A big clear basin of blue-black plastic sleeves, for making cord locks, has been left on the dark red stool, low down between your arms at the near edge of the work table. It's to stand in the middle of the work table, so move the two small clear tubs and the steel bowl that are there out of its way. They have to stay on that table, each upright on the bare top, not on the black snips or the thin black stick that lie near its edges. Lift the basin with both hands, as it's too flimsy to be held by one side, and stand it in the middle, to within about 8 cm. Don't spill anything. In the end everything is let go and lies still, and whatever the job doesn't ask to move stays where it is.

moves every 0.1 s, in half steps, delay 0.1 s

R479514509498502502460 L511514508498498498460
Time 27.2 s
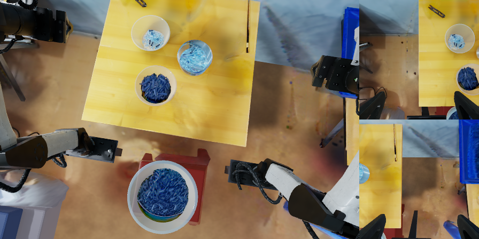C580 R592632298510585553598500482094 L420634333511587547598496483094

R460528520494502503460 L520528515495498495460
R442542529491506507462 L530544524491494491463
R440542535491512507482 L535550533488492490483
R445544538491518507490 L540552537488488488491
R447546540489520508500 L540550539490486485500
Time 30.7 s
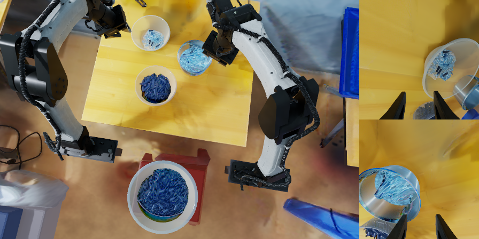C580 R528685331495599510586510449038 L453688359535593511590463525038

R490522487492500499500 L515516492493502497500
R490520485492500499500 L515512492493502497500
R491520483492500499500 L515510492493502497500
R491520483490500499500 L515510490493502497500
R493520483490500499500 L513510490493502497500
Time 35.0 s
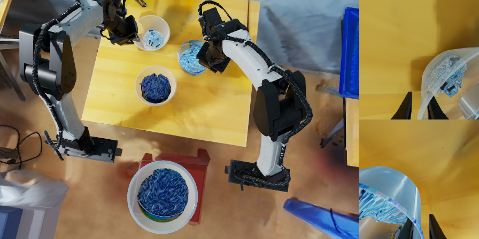C580 R525699329494600507585508448014 L461702358537593508589462526014

R502500500500500500493 L500496502502500502494
R502500500500500500495 L498496502
R502500500500500500495 L498496502
R502500500500500500495 L498496502
R500488500 L498484502
R502476500 L498472502
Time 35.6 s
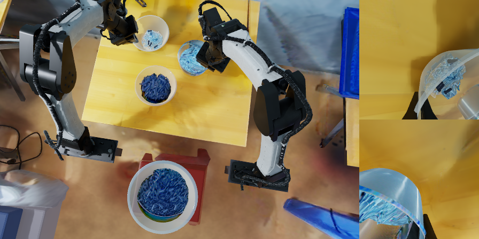C580 R525700329494600507585509448006 L461702358537592508589462526004

R500456500 L498452502
R502436500 L500434502
R500438502 L502442498
R500452502 L501456494
R502466498 L501468490
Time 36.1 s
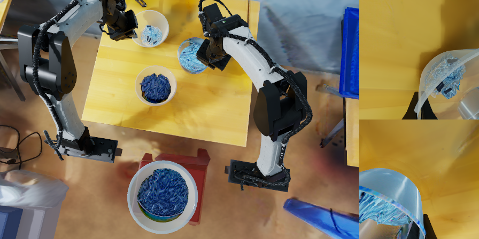C580 R525696329494600507585508448006 L461697360535593509590464526004

R502470498 L501470492
R500468500 L503468495
R500468502 L504468497503500493497
R499472504 L504468499503500493497
R499476504 L504470501503500493497
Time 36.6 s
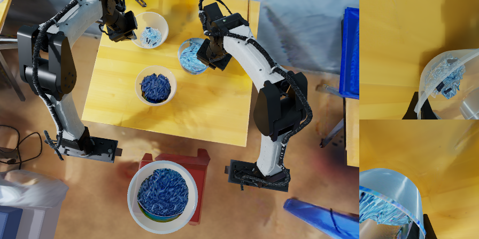C580 R525694329495600505585507448006 L460697359534594507590465526004

R500482502 L504478501503500493497
R500486500 L504492499
R500488500 L504502497
R500488502 L502506498
R500488502 L502506498
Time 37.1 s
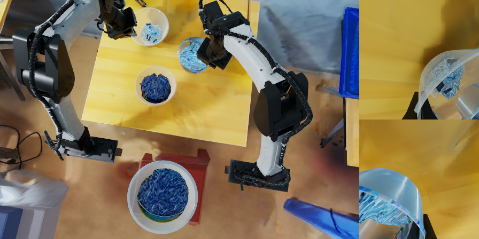C580 R525693329495600506585507448006 L461692360536593510589463525004

R500492502 L500508498
L500508498
L500508498
L500508498
L500508498
L498508498
R511502478 L482508486
R520502457 L468508474
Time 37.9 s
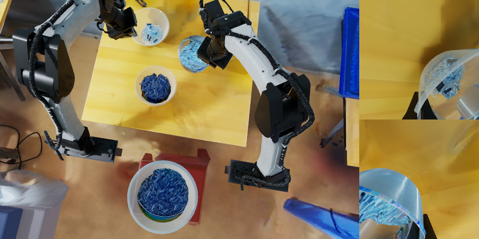C580 R525692329494600507585508448006 L461692359537592509589462525004

R531504433 L450504463
R532504431 L441490466
R531506435 L439480470510504499497
R530510439 L441482470510506499497
R530514439 L443488468508506499497
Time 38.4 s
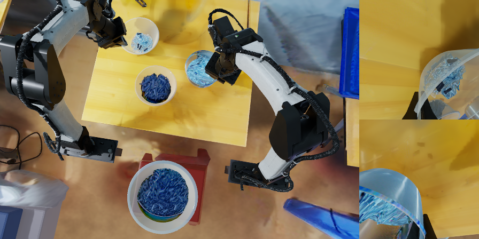C580 R532690313496600504585506448006 L451694351536593506589464529004

R530516439 L442492466508506499497
R531516437 L442494464508506499497
R531514437 L442492464508508499497
R533514437 L444492466508508499497
R535516436 L444494464506508499497
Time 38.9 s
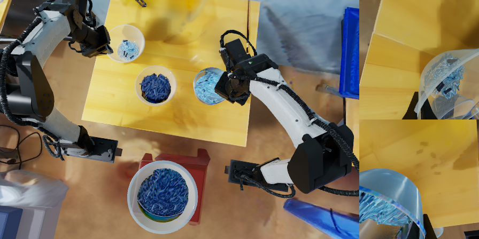C580 R538689297495600505585507448006 L439693343536593507588463529004

R534520439 L448502463504508499497
R532522445 L454510464502508500497
R524524458 L467512466502508500497
R520534471 L480516473502508500497
R513540480 L488516484504508499497
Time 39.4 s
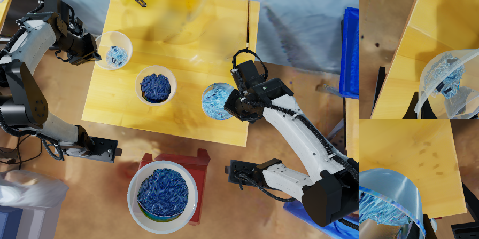C580 R544689284494600507585509448006 L429695337536593508588463529004

R512544486 L493516493504506499497
R507540495 L494514499506506499497
R506536499 L494514503506504499497
R505530503 L494512503506504499497
R505532503 L494512503504504499497
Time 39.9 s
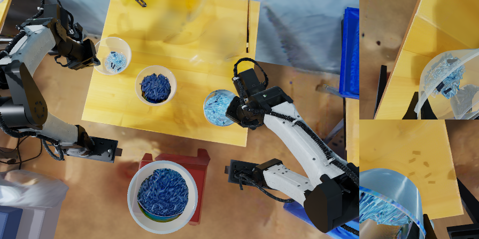C580 R546693280495600506585507448006 L428698335536593507589463528004

R503532506 L497514505
R503536506 L498518502
R503530506 L498518502
R503526506500498500532 L498516500502502498534
R503522506500498500532 L498512502502502498534
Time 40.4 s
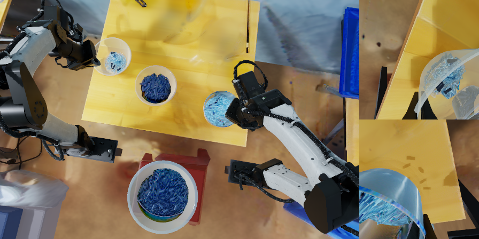C580 R546696280495600507585508448010 L428699335537593508589463527009

R503522504500498500523 L498512500502502500522
R504522501 L496512499
R504524499 L495512497
R506522497 L496510499
R503518495 L496508501
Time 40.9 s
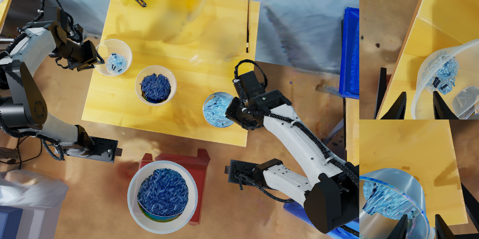C580 R546697281494599509585510449037 L428700335537592509589462526036

R501512496 L498506500
R502508498 L498506498
R502504498 L500504498
L500504498
L500504498
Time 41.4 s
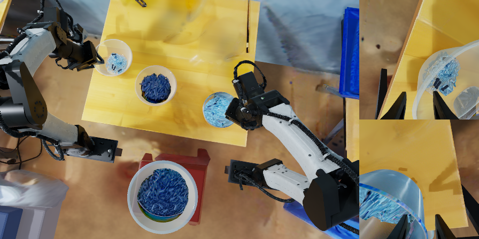C580 R547698281494600508586509449037 L428700335537592509589462525036

hold
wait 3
R500488498 L490476497
R502478498 L481452495
R502460498 L475424492500502500500
R504442497 L474398490502506500500
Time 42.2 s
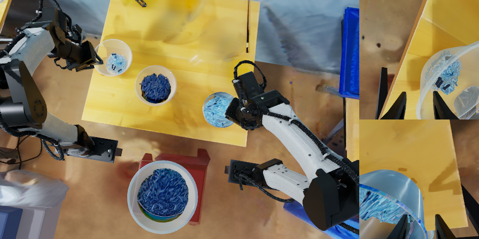C580 R547698281494600507586509449037 L426699335537592508589462526036

R504430497500498500500 L506404473502512502500
R505428493502494500500 L540420456502516502500
R504436485500486500500 L566448440498518502500
R501444480500480498500 L578466438498520502500
R495450477502474498500 L578482436494514503500
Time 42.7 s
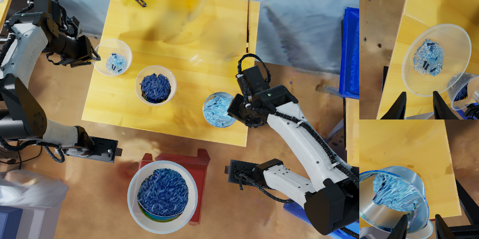C580 R547690282494599509587510452037 L430687332538592508591462517036

R490454473502472498500 L572490437494510503500
R484458470504470499500 L571488443496510503500
R478462471504470499500 L567488448499508504500
R482470476504478499500 L544486467
R483474480504480499500 L539488474505500503500
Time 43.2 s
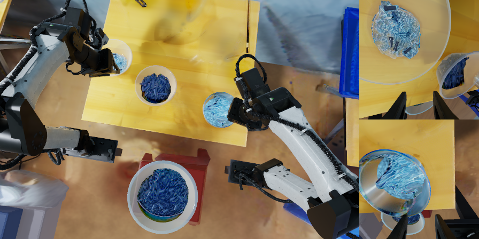C580 R545685279493599509593510466037 L447687320538592499592462507036

R483476482504482499500 L535490479505500503500
R481476481504480499500 L539492478507502503500
R486476484504484499500 L531490487508502503500
R490478485504488499500 L521492495508498503500
R492478487504490499500 L518494499508498503500
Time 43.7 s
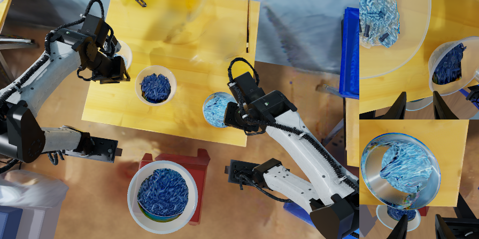C580 R542685277492599509596510475037 L454688315537593495593463504036

R492478487504490499500 L518496497508498501500
R492480487504490499500 L516498498508498501500
R494480487504490499500 L514498498508498501500
R494480487504490499500 L516496500510500501500
R494482487504492499500 L516496502510500501500
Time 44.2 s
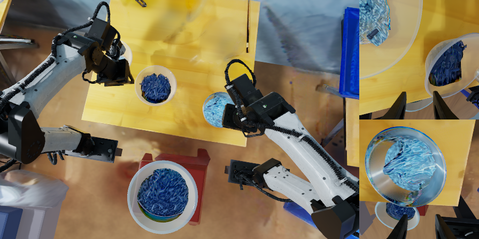C580 R540684276491599509597511479037 L457690313537593495593463503036

R494482487504492499500 L514494502508500501500
R498484488504494497500 L509492505508498501500
R501484490 L505490505508498501500
R501484492 L503490506508498501500
R503484492 L501490504508498503500
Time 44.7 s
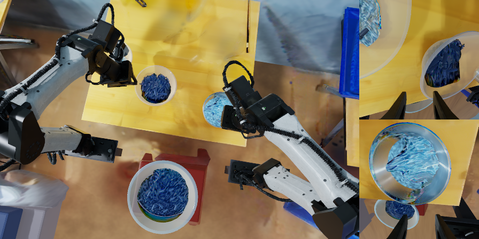C580 R539684275491599509598511481037 L459690313537593495593463502036

R503484492 L501490504507498503500
R503486495 L501490504507498503500
R504488499 L501490504506498501500
R503492504 L501490504506498499500
R501494504 L501492504
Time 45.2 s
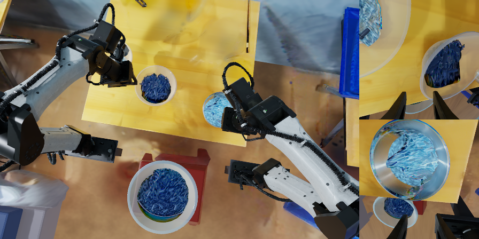C580 R540682274491599510598510483037 L459690313536593497593464502036

hold
hold
hold
hold
L512522500
L522542501
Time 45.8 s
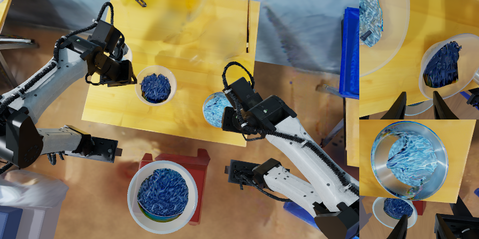C580 R540682274492599510598510483037 L460689313537593499593463502036

L526560500
L525566504
L517548508
L514532510
L512524510
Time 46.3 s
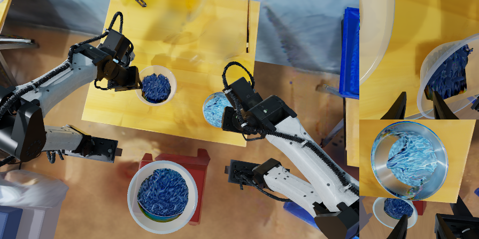C580 R540682274492599511598510483037 L463697312537593498593463501036

L507522507500498502494
L502520502496500503494
L498516500
L498514498
L498514498
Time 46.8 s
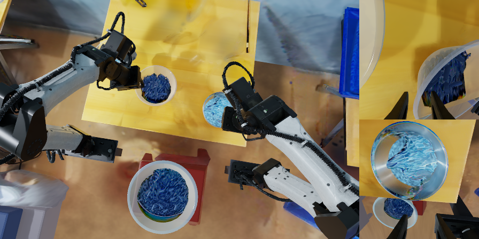C580 R540682274492599511598510483037 L465699313537593500593463501031

L498514498
L498512498496500503489
L498506498498500500489
L498502500500500500494
hold
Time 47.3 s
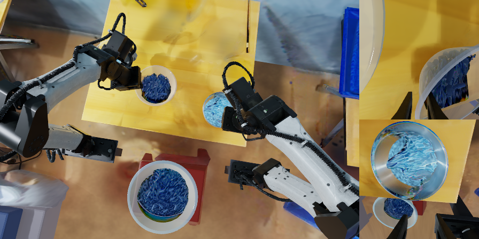C580 R540682274492599511598510483037 L465700313536593498593464502020

hold
hold
L500500500500500500480
L500500500500500500480
L500500500500500500495
hold
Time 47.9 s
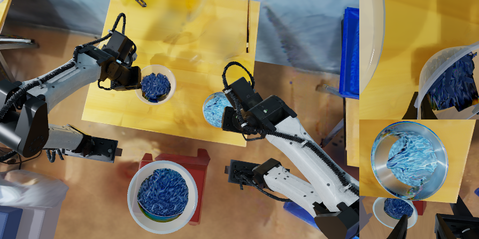C580 R540682274492599511598510483037 L465700313536593498593464501004

hold
hold
L500488500
L500476500
L500456498
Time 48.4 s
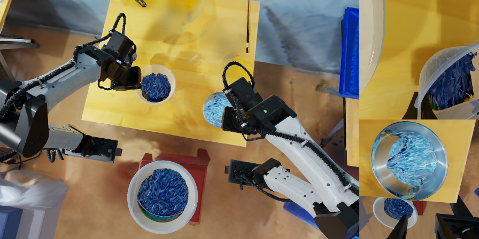C580 R540682274492599511598510483037 L465700313536593498593464501004

L502436502
L503438504
L507444507503500495497
L505458505505500495497
L505464503503500495497
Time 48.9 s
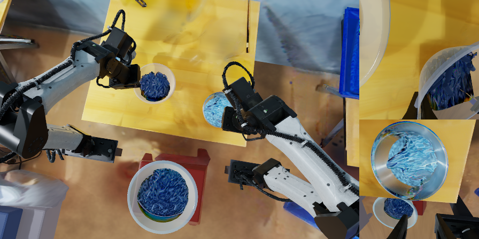C580 R540682274492599511598510483037 L464697313534594497594466502004

L507464505505500495497
L509464507505500493497
L509468507507500493497
L507478505505500495497
L504490501
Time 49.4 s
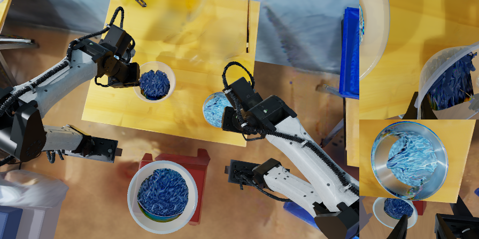C580 R540682274492599511598510483037 L464693313535594499594465501004

hold
hold
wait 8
L484502488
L464502477
L444502462
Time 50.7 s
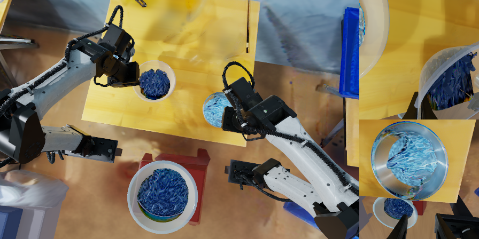C580 R540682274492599511598510483037 L464692314536593500593464501004

L426504448
L420508437494504501497
L422512435494506503497
L428518436492508503497
L438522438492510501497
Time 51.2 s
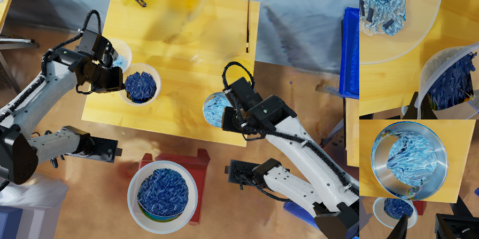C580 R540682274492599511598510483037 L451690309537593504593463504004

L451524444492510501497
L465532451494510501497
L478536457494510499497
L483538464494508499497
L488534471496508499497
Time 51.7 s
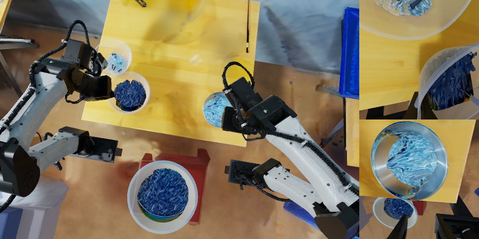C580 R540682274492599511598510483037 L443693303536593502593464503004

L491530477498506498497
L493524481498506498497
L496526486
L498526488
L498530488
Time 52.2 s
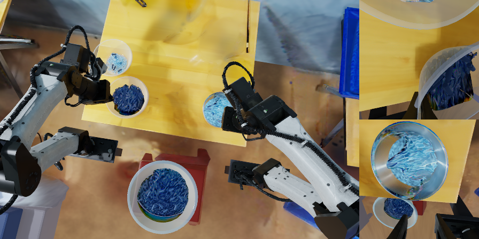C580 R540682274492599511598510483037 L441696301535594499593465503004

L498526488498502498534
L501522490500502498534
L498520488498502498523
L496522484
L493522483
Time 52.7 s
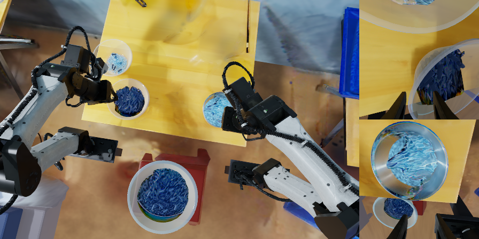C580 R540682274492599511598510483037 L442697301537593501593463502037

L491522483
L494518485
L495510493
L497504496
hold
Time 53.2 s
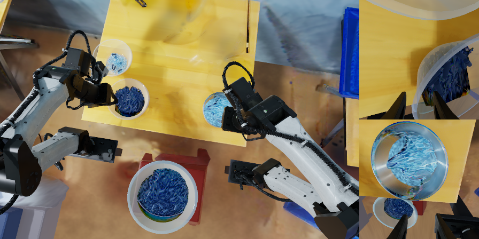C580 R540682274492599511598510483037 L441700299537593499593463502037

hold
R482500484502488500513 L490482499
R463502469504476499513 L484462500
R456502460506464499507 L476434501
R464502461510462499500 L475408498502504502500
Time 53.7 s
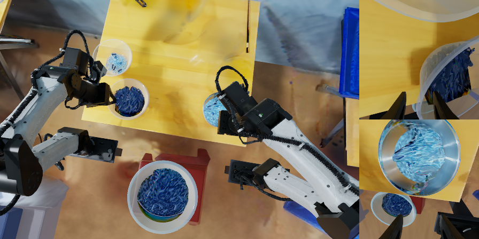C580 R535682271491599510599510493049 L440698300537593499593463503037

R484504476508474497500 L482422490
R486510476509470495500 L501440467498508502500
R486514472511464492500 L517456449496510503500
R480516462513452492500 L532462445499510504513
R480514460515450492500 L543470447501508504513
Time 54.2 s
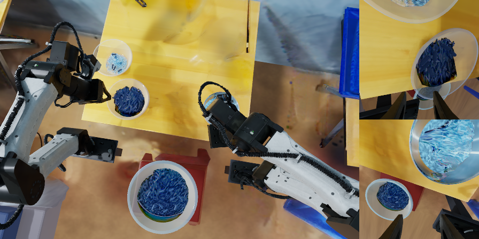C580 R528681263487598511598511516049 L439687298538593502593463496040

R483514464515450492500 L545480449501504506507
R483514464517450489500 L541488452501500508500
R485516464517450489500 L538494454501496508500
R487516464519448491500 L534500457503494510500
R489516463519450491500 L533502461505492509500
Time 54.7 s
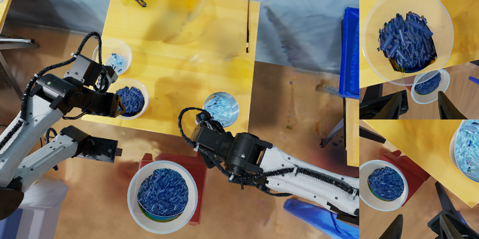C580 R522681253485598513587507550049 L451683287538592499591462483050

R489516465519450491500 L538500466509492507500
R487514466519450491500 L538498470511490506500
R489514465521450491500 L538498472513488504500
R491516463521450489500 L536498472515488504500
R491518463521450489500 L534498473516488502500
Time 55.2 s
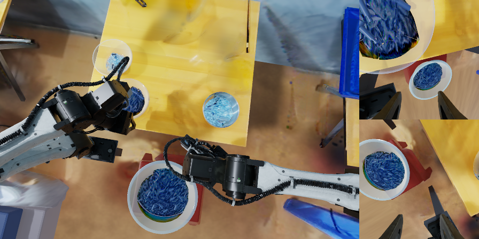C580 R519681243482597515564500577049 L459684275534594497591467475050

R491520465521450489500 L532498471516488502500
R489518467521450489500 L532498469516488500500
R489516465523450489500 L527500466516488500500
R487514466523450491500 L525498464516488500500
R485510464523450493500 L519498463516488500500
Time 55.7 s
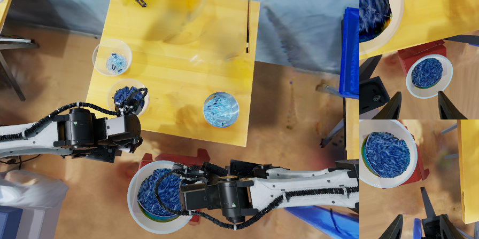C580 R517683232482597516534490594049 L464684263532595500589470467050

R483506464521450495500 L517496461518488497500
R480504462521450495500 L512492460517490493500
R478502463521450495500 L508490460517490491500
R478504461523448493500 L504490461515490490500
R478504461523448493500 L500492460515490492500
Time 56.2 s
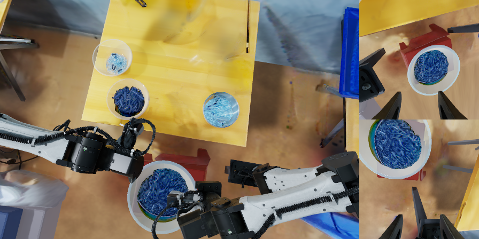C580 R515684222481596519500481598049 L463687250527596503588476459050

R480508460523448493500 L496496460515490492500
R482510462523448493500 L497500462515490492500
R482514462523448493500 L497508464515490490500
R480516462523448493500 L499514466515492490500
R480520462523448493500 L502526469513494490500
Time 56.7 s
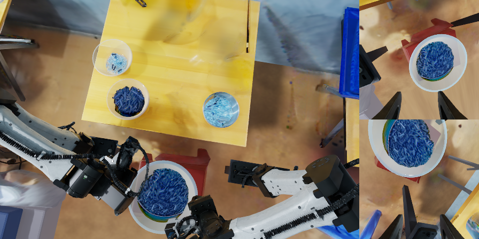C580 R513686212480596521467473590049 L459691239526596508586481453050

R480524462521448493500 L500536474513496490500
R483530466523446493500 L499546482513496490500
R483534468523446493500 L500550484513496490500
R484540470523446491500 L506552489508494487500
R484544472523446491500 L509554491506494487500
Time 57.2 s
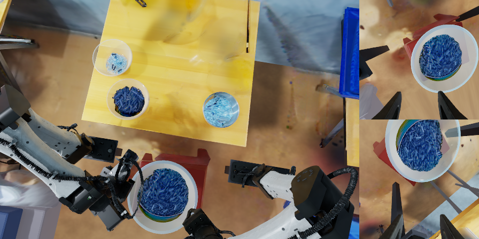C580 R511691203479595523438469572049 L456700232524596511585485450050

R484556474519452493500 L511556494504494485500
R486568474518458495500 L511558494504494485500
R491582481514472498500 L512558496504494485500
R499594492512484498500 L514558498504494485500
R505602505510492501500 L516558498502494484500
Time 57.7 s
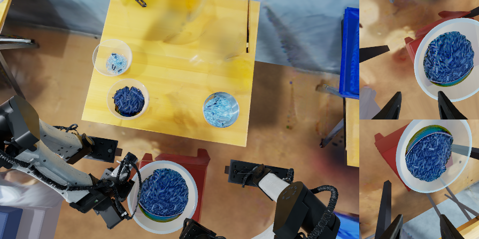C580 R509702195478595524421468552049 L454714232524596513585486450050

R505602507508496503500 L516558498502496484500
R505600509507496503500 L516558498502496484500
R503600508507498503500 L518558495500496484500
R501570510507498505500 L520536495500496484500
R503566510505498505500 L520532495500496484500
